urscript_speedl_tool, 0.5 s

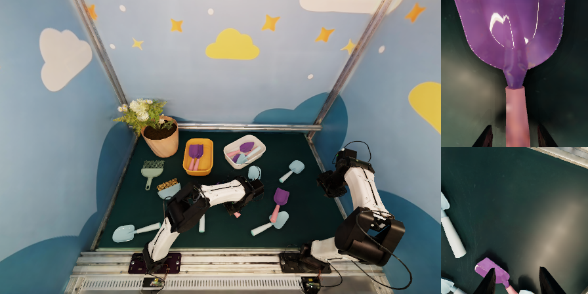R 491 725 382, 7 98 17, 36 14 -92, 44. L 82 850 346, -14 98 16, 82 2 57, 43. Camera 872, 2 76 65, 100 -3 0

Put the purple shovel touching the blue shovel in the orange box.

speedl(in_tool([0.000, 0.000, 0.000, 0.00, 0.00, 0.00]), a=5) # right
rq_move(132) # right
speedl(in_tool([0.000, 0.000, 0.002, 0.00, 0.00, 0.00]), a=5) # left
rq_move(131) # left
